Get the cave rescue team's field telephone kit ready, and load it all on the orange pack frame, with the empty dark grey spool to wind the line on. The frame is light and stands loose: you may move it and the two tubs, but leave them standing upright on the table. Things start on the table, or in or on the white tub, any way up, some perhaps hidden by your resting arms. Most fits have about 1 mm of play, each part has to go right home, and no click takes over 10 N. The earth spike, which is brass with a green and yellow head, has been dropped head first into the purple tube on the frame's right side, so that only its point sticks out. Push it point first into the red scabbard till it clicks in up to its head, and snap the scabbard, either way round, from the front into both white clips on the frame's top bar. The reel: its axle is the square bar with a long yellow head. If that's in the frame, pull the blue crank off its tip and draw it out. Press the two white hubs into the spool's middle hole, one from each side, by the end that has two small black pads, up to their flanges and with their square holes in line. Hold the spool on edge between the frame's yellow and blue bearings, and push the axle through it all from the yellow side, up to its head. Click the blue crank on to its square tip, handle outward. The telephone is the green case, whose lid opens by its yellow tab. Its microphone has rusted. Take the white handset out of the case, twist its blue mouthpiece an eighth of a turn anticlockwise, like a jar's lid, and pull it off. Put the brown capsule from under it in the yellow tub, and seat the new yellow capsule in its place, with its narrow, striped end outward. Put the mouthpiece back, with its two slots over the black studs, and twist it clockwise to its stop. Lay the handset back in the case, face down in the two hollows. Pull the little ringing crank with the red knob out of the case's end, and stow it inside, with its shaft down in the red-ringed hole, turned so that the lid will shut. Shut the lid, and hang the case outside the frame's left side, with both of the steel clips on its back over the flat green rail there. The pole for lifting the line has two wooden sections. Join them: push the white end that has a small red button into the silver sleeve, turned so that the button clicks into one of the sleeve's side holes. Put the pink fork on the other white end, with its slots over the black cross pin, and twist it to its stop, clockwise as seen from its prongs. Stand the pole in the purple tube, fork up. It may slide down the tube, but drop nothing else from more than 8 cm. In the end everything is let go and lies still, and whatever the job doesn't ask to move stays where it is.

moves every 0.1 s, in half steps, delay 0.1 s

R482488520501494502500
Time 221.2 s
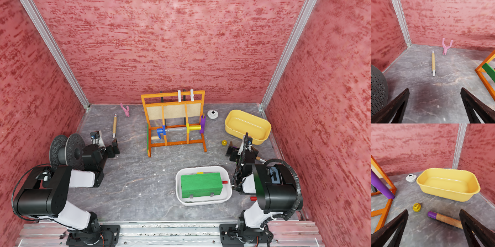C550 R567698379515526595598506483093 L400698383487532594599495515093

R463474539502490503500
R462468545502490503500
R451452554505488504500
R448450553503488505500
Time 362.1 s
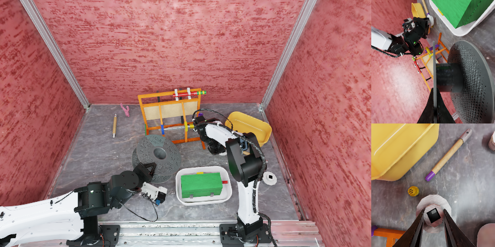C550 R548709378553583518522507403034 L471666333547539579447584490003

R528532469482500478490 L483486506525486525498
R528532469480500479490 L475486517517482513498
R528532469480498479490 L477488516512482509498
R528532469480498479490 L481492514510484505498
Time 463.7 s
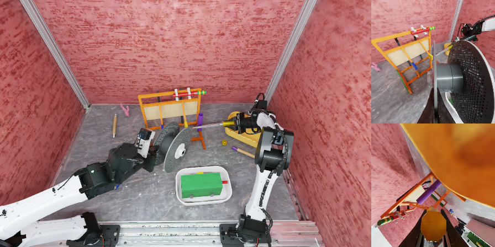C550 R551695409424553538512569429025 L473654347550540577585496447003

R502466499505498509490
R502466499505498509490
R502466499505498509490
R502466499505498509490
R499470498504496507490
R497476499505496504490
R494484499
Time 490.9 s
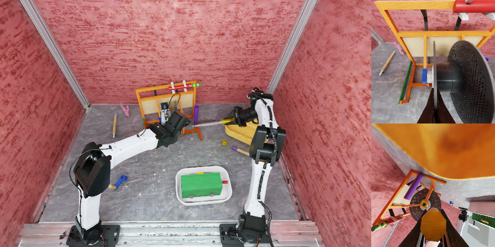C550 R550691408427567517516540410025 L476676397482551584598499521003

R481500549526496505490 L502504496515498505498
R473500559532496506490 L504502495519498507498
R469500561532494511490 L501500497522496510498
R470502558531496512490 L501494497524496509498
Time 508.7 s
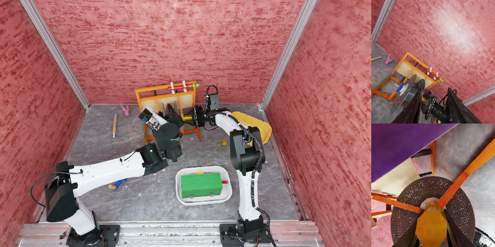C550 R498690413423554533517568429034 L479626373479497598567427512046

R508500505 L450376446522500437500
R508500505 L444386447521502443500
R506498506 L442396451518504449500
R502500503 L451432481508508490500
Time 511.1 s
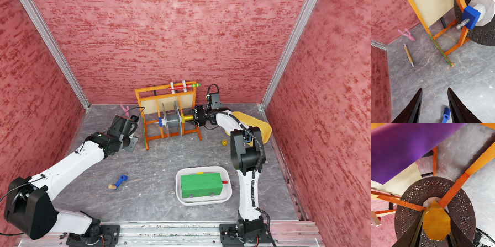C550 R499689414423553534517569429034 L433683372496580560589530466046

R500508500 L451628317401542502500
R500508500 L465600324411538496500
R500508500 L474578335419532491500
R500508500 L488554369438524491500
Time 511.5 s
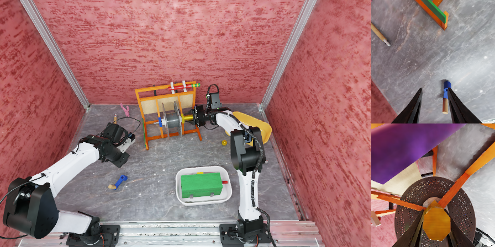C550 R499689414423553534517569429034 L425698355500596528582516445046

R500508500 L495536400454516493500
R499508498 L499526421465510496500
R500506500 L498522431470506497500
R499506498 L497522434471504499500
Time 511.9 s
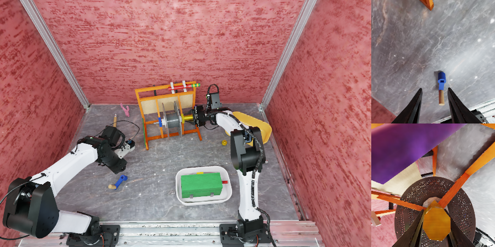C550 R499689414423553534517569429034 L424701349504598518578508438046

R500506500 L495522435471504499500
R500508500 L495522435471504499500
R500508500 L495522435471504499500
R499506498 L496522437471504499500
R500506500 L496522437471504499500
R500506500 L495522438471504499500
R500506500 L495522438473504498500
R499506498 L495522438473502498500
R499508498 L495522438471502499500
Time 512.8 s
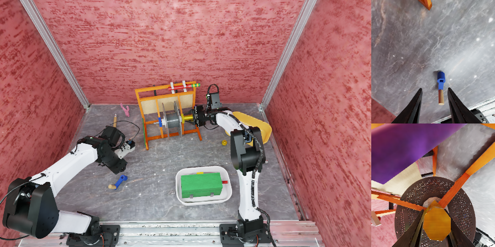C550 R499689414423553534517569429034 L425701349505598517578507437046

R499506498 L495522438471502499500
R500500500 L500500500500500500500
hold
L500502496
L497506480491500501500
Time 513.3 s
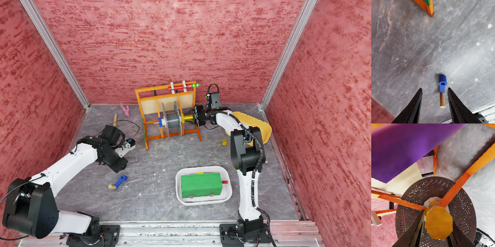C550 R499689414423553534517569429034 L425700351506597522578509438046

L497508472487500501500
L496508467485500502500
L495510465484502500500
L495510465484500500500
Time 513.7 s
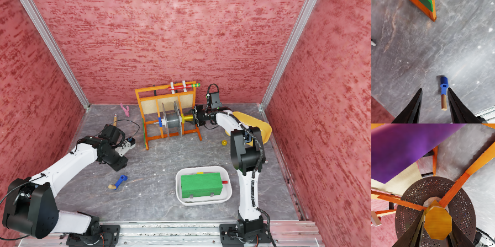C550 R499689414423554534517568429034 L425700353505597524578511438046

R500506500 L490522419463502501500
R501510497 L487534372443504502500
R501512497 L487538353433504499500
R502516496 L490540346431506495500
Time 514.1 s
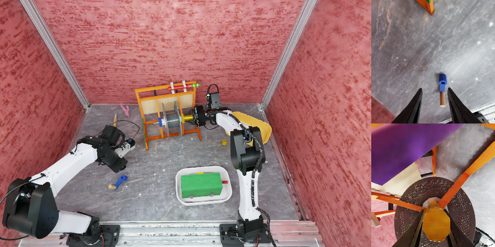C550 R499689414423554533517568429034 L425700349505598518578508438046

R502516496 L493532370443504495500
R502516496 L493524396454504498500
R501512497 L495510442474502500500
R501508497 L493502474488500503500
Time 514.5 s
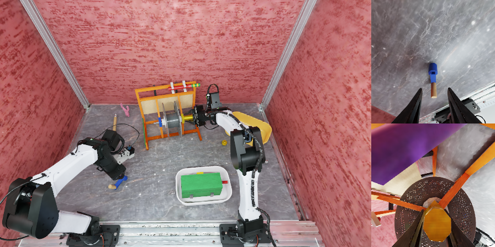C550 R499689414423554534517568429034 L424703340505600504577499436046

R501506497 L494502475489500502500
R501506497 L494502471487500501500
R501506497 L494504464484500500500
R501506497 L494504459482500502500
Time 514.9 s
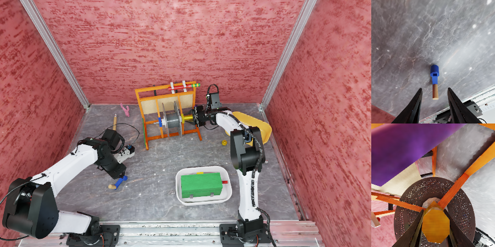C550 R499690414423554534517568429034 L424703342505600507577500436046

R501506497 L494504459482500502500
R501506497 L493506458480500503500
R501506497 L493506458480500503500
R501504497 L494506456480500503500
L494506456479500501500
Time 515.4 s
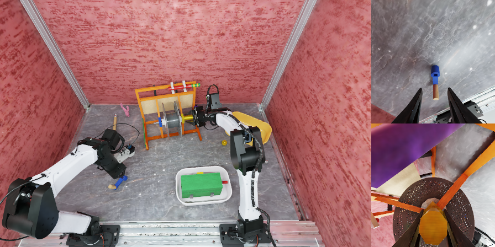C550 R499690414423554533517568429034 L424703342505600508577501436046

L494506456479500501500
L494506456479500501500
L494506456479502501500
L494506456479500501500
R500500500 L500500500500500500500
hold
L499500494
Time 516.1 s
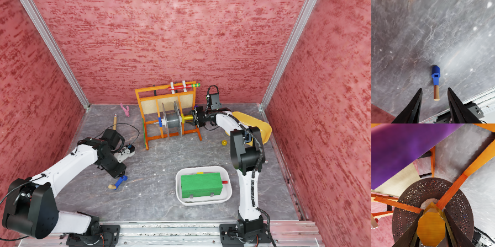C550 R499691414423554533517568429034 L424702344506599511577503436046

L497504476489500502500
L496506467485500502500
L496508463484500500500
L494508464482500502500
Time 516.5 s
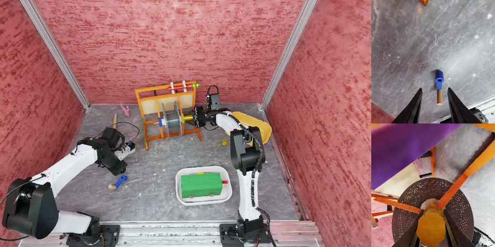C550 R499691414423554533517568429034 L425702347506599515577505437046

L495508461482500502500
L497506469487500501500
L498504485493500500500
L499502491497500499500
L499502487493500500500
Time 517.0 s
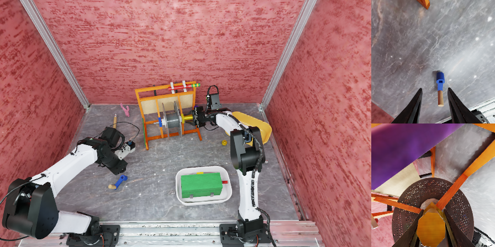C550 R499691414423554533517568429034 L425702349506598518577507437046

L498504478488500500500
L496508470487500501500
L495510465484500500500
L494512464482500502500
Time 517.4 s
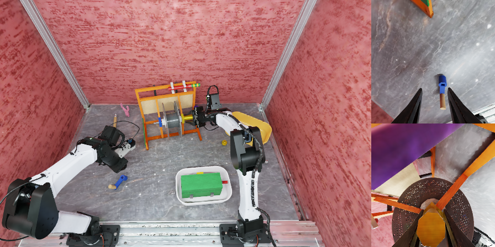C550 R499691414423554533517568429034 L425701351507597522577509437046

L496512463482500502500
L496512463482500502500
L496512463482500502500
L496512463482500502500
L496512463482500502500
L494512464482500502500
L494512466484500500500
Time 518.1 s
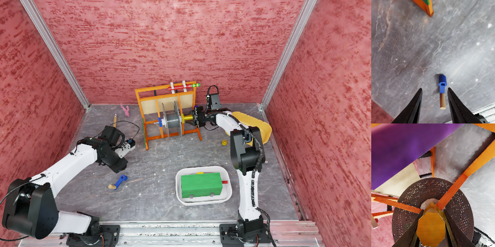C550 R499691414423554533517568429034 L425701350506598521577508437046

L495510473487500501500
L498508478488500500500
L497508480491500501500
L497508480491500501500
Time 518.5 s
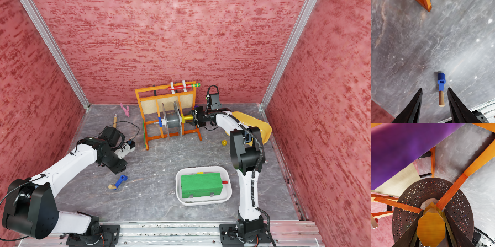C550 R499691414423554533517568429034 L425701349506598518577507437046

L498508482491502501500
L498508482491502501500
L498508482491500501500
L498506482491500501500
L497508480491500501500
L497508480491500501500
L498508482491502501500
L498508482491500501500
L498508482491500501500
L496510474487500501500
L497512469484500500500
L497512464479500501500
L498514462478498502500
L499514461478498502500
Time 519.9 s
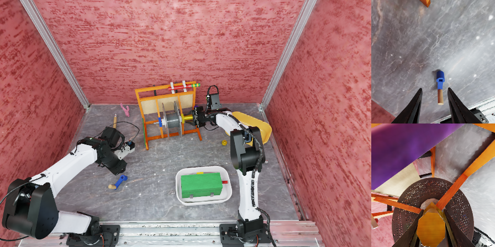C550 R499691414423554533517568429034 L424701347505599516578506437046

L499516461478498502500
L501512467479500501500
L502512473484500500500
L503510477486500499500
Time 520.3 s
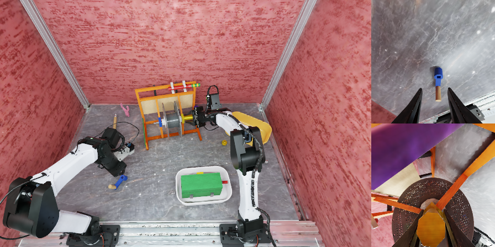C550 R499691414423554533517568429034 L424702345504599511579504438046

L504508479487500498500
L504508479487502498500
L504508479487502498500
L504508479487502498500
L504508479487502498500
L502508480488502500500
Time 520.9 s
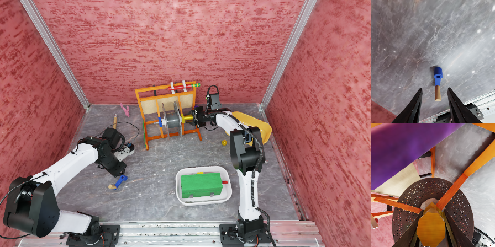C550 R499691414423554533517568429034 L424702344503599510579503439046

L504506483490502499500
L503504489493502500500
L504502491
L503502493
